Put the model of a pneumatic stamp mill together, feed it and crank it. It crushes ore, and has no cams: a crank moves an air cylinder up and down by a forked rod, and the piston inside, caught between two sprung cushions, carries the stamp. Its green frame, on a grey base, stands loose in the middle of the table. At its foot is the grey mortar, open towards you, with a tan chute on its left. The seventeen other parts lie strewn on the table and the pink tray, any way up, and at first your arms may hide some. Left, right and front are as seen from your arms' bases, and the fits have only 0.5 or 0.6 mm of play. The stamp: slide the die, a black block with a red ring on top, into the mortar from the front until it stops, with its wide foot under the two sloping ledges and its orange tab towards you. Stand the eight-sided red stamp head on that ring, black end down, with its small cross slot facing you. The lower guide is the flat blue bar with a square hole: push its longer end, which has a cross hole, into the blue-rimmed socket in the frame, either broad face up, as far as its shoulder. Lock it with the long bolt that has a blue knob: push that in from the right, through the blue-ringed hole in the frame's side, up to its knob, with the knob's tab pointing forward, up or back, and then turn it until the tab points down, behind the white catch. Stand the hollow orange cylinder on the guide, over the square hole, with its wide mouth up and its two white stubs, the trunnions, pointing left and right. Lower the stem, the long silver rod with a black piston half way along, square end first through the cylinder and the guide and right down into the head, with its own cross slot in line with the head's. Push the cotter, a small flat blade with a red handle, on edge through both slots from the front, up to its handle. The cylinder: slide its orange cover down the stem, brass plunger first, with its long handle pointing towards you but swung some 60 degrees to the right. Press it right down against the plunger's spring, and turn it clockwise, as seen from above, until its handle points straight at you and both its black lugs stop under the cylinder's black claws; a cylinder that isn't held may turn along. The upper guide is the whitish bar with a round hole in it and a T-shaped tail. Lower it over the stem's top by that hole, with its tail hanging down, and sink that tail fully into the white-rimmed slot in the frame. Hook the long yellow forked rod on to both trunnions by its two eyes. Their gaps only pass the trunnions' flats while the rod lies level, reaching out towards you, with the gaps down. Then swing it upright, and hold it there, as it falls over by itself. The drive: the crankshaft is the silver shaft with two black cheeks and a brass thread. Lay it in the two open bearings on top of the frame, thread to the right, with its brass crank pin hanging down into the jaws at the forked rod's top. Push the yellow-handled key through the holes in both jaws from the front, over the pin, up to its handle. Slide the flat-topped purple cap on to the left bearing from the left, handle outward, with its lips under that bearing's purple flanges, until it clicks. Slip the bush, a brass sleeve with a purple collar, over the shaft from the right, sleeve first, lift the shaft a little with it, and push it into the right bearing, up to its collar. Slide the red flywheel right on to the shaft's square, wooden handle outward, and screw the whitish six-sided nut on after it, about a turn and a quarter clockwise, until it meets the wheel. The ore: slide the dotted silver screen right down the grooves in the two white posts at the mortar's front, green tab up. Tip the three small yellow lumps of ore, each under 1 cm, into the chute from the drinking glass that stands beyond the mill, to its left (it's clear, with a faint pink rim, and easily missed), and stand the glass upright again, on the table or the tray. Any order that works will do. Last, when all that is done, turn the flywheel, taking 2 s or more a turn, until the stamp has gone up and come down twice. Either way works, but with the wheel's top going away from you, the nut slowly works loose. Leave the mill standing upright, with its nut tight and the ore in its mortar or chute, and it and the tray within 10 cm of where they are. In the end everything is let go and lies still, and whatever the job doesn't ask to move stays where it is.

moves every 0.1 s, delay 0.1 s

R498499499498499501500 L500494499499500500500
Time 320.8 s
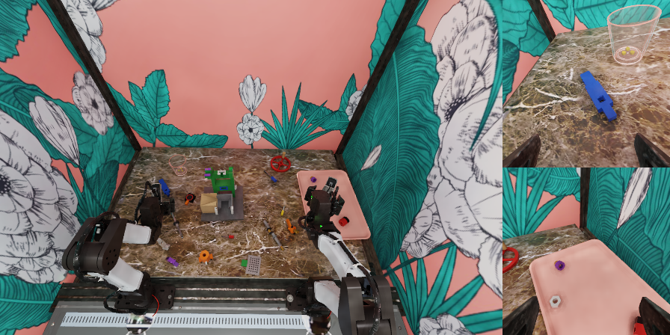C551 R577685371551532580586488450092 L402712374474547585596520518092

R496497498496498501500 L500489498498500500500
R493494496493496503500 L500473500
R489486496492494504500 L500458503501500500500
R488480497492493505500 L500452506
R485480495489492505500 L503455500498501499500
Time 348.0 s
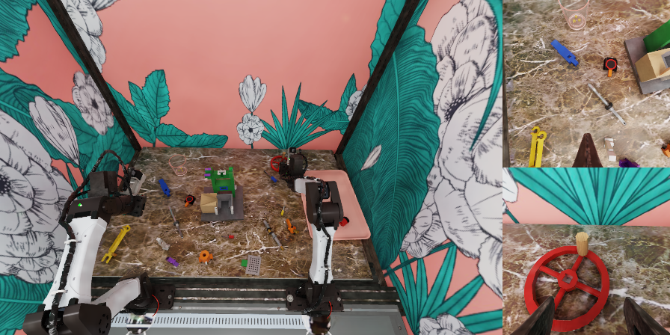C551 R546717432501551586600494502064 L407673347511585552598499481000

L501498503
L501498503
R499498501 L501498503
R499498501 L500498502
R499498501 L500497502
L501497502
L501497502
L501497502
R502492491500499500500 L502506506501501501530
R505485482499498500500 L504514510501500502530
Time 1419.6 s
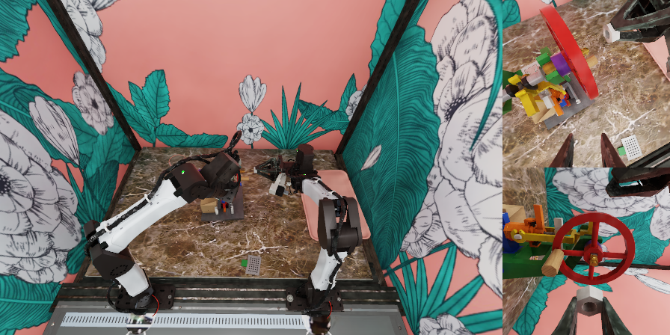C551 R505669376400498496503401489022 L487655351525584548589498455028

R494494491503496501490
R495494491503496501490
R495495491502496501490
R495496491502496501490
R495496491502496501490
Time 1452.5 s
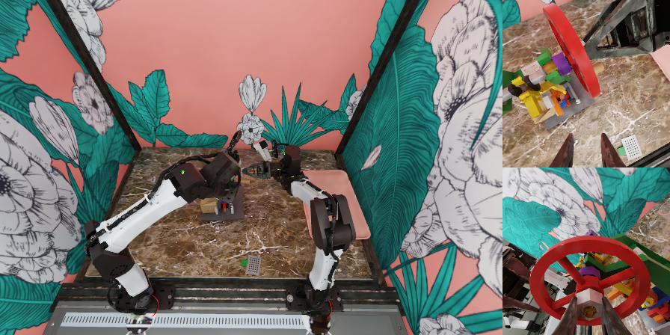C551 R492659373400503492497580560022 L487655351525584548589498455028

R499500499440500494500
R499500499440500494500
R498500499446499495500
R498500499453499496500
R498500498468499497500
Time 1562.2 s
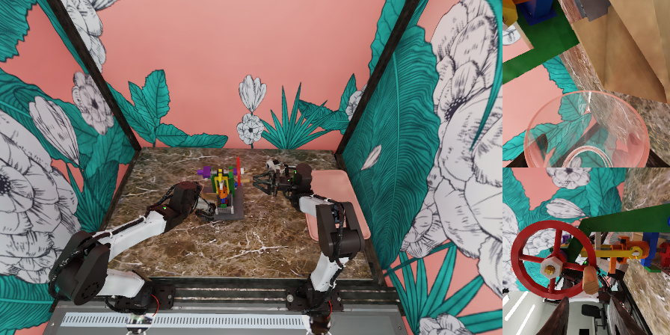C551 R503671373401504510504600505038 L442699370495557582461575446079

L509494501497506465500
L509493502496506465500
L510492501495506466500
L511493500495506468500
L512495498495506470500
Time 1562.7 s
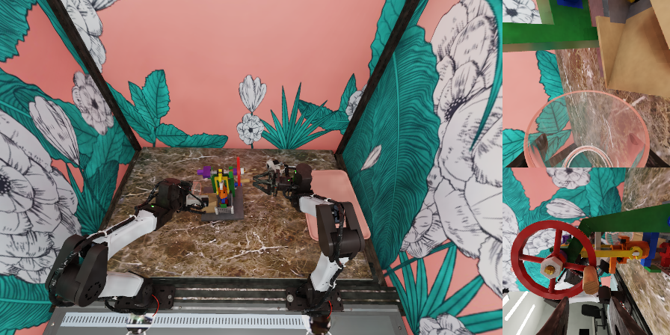C551 R503671373401504510504600505038 L439700372515561578489579440079

L513497497495506475500
L512496497495506475500
L512495498495506474500
L510497498495506474500
L510498497495506475500
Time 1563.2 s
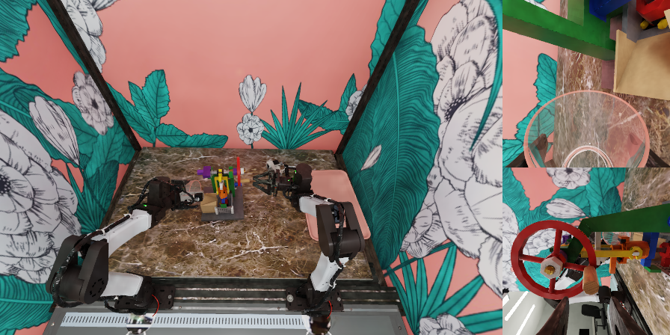C551 R503671373401504510504600505038 L438699372531560574510576435079

L512498496496506477500
L513496497497506480500
L513494497498506484500
L512493497499506487500
L510494497499506490500
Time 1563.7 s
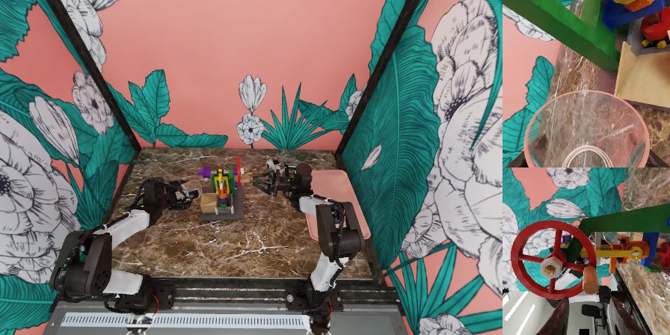C551 R503671373401504510504600505038 L438700373542556571524569432079

L509495496500505492500
L508496496500505494500
L508496496500505495500
L508496496500505495500
L508496496500505495500
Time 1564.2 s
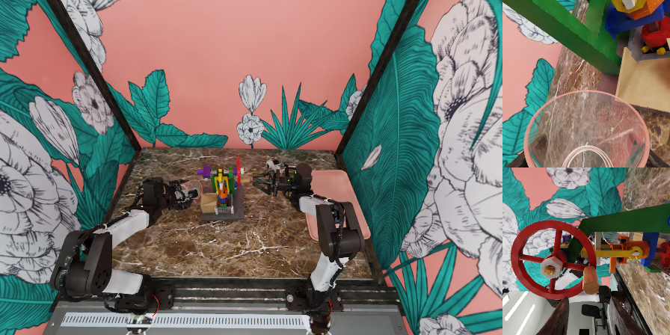C551 R503671373401504510504600505038 L438699373544555571526568431079

L508496497500505495500
L507496497500505495500
L507496497500504495500
L507496497500504495500
L507496497500504495500
L507496496500504496500
L507496496500505496500
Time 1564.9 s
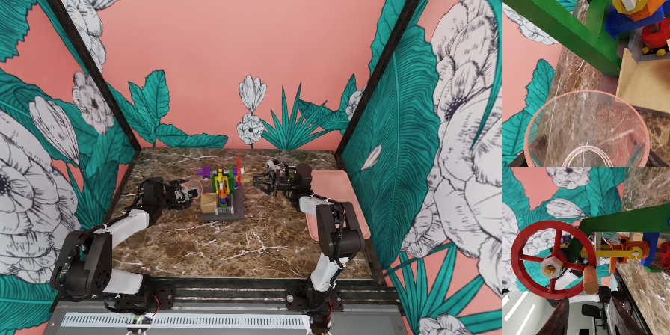C551 R503671373401504510504600505038 L438699373545555571526568431079

L507496496500505496500
L505488493500505496500
L504480490500505497500
L501470487500505497500
L500460487502506497500
L498457491502505493500
L497460493500504490500
L496476507500504486500
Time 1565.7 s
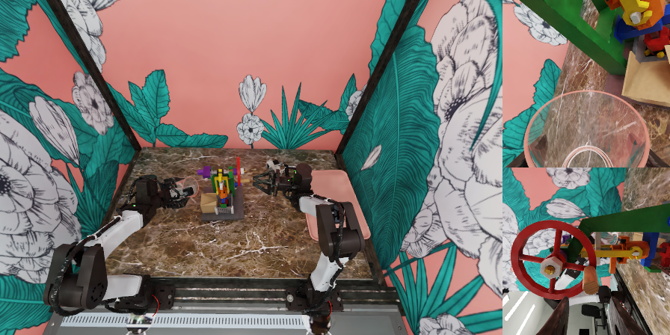C551 R503671373401504510504600505038 L435691371544554572527568432079

L496486521500504482500
L497493532502505480500
L496495538503504478500
L495490539504504476500
L498482533506505478500
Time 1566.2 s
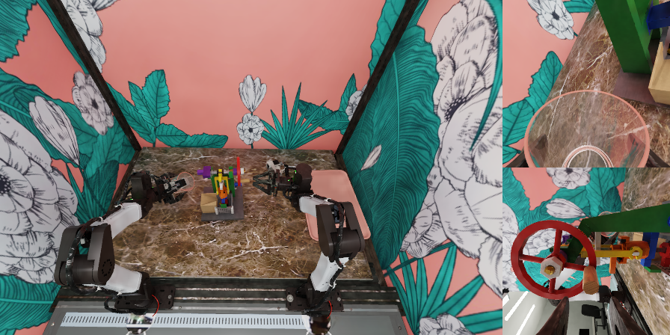C551 R503671373401504510504600505038 L429695380550550571541558430079

L497481534506505478500
L497484534505505477500
L498486529504505479500
L496491529503504478500
L495491530502504477500
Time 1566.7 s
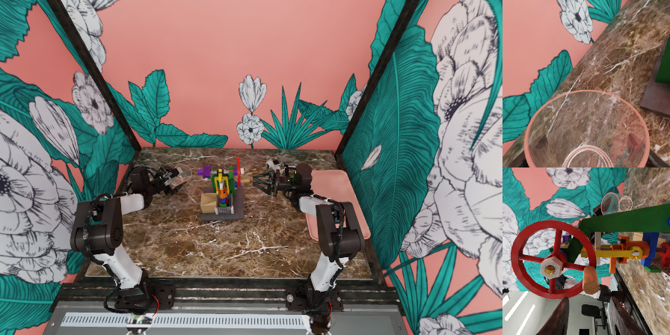C551 R503671373401504510504600505038 L423699393557538573557546432079

L496489527503505480500
L493492528502504479500
L493492529502504477500
L495492525502505480500
L493495526501504480500
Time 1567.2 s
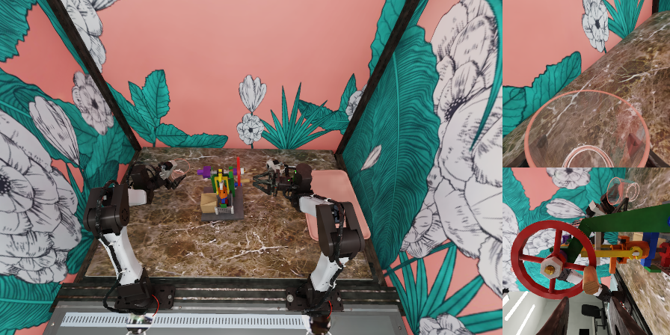C551 R503671373401504510504600505038 L418703406562526574568529433079

L492494528501504479500
L495490522503504483500
L495492520502504484500
L495492518501504484500
L494491523502503485500
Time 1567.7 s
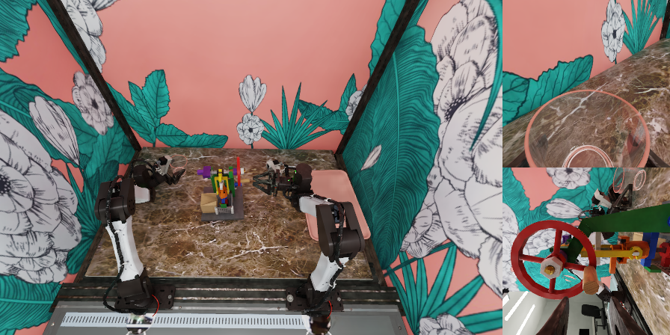C551 R503671373401504510504600505038 L414707416564514576575512435079

L492494521501501487500
L495493512500502491500
L498496506501502494500
L500499503502503496500
L500501502503503498500
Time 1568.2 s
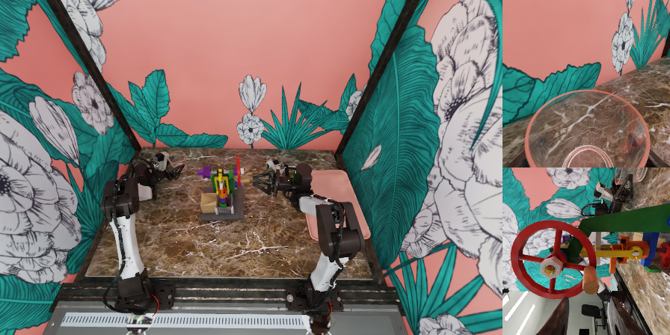C551 R503671373401504510504600505038 L411708422564507577577501436079

L500503502502503499500
L501501501502503500500
L501500501503503500500
L501500501503503500500
L502502499502504500500
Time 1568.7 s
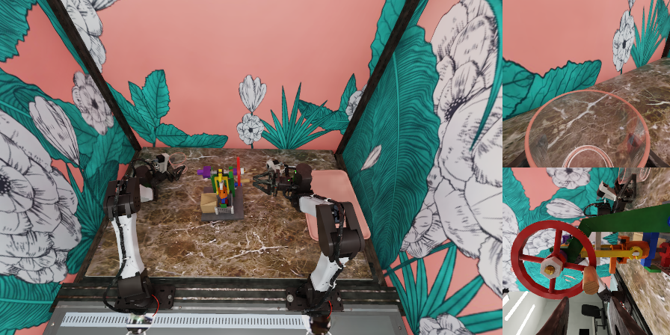C551 R503671373401504510504600505038 L411711423564506577577500436079

L503501497501504500500
L503498497501504501500
L503496498502504501500
L503497498501504501500
L503497498501504500500
L503497498501504500500
L503497498501504501500
L503496498502504501500
L503496498501504500500
L503497498501504500500
L503497498501504500500
L503497498502504501500
L503497498502504501500
L503496498501504501500
L503497498501504500500
L503497498501504500500
L503497498501504501500
L503497498502504501500
L502497498501504500500
L502497498501504500500
L502496498501504501500
L502497498502504501500
L502497498501504501500
L503496498501504500500
L502497498501504500500
L502497498501504500500
L502496498502504501500
L503497498502504501500
L502497498501504501500
L502496498501504500500
L502497498501504500500
L503497498501504500500
L503496498502504501500
L502497498502504501500
L502497498501504501500
L502497498501504500500
L502497498501504500500
L503497498501504500500
L503496498502504501500
L503497498502504501500
L502498498501504501500
L502499498501504500500
L503500498501504500500
L503501498501504500500
L502502498502504501500
L502501498502504501500
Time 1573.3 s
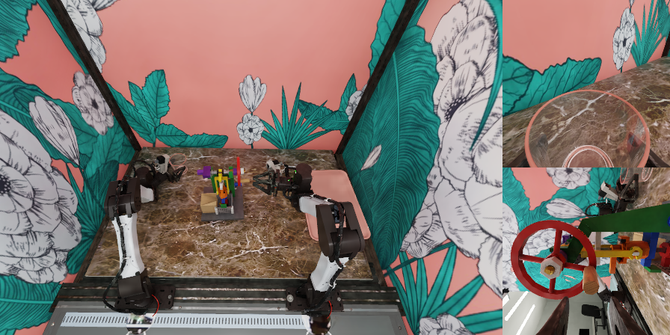C551 R503671373401504510504600505038 L411713423564507577577499436079

L503501498501504500500
L503501498501504500500
L502501498501504500500
L502501498501504500500
L502501498500504500500
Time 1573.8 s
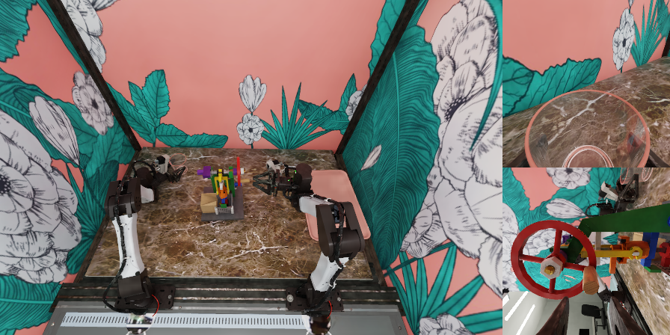C551 R503671373401504510504600505038 L411713422564506577577500436079

L502501498500504500500
L502501499500504500500
L502501499500504500500
L503501498500504500500
L502501498500504500500
L502501499500504500500
L503501499500504500500
L502501498500504500500
L502501498500504500500
L502501499500504500500
L502501499500504500500
L503501499500504500500
L502501498500504500500
L502501499500504500500
L502501499500504500500
L503501498500504500500
L502501499500504500500
L502501499500504500500
L503501498500504500500
L502501499500504500500
L502501499500504500500
L502501499500504500500
L502501499500504500514
L502501499500504500514
L502501498500503500510
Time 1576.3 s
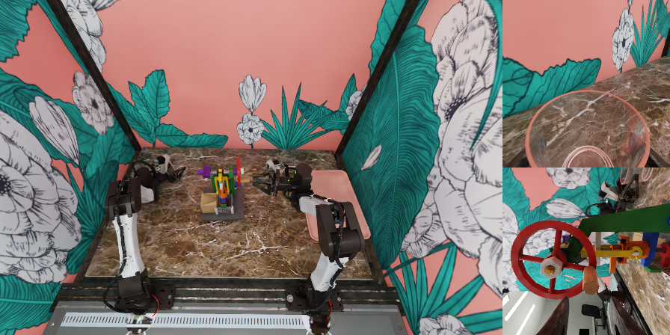C551 R503671373401504510504600505038 L411713423565506576576501435086

L502503498
L501504498
L501504498
L501503498
L500503499
L500503499
L500503499
L500503499
L500503499
L500503499
L500502499
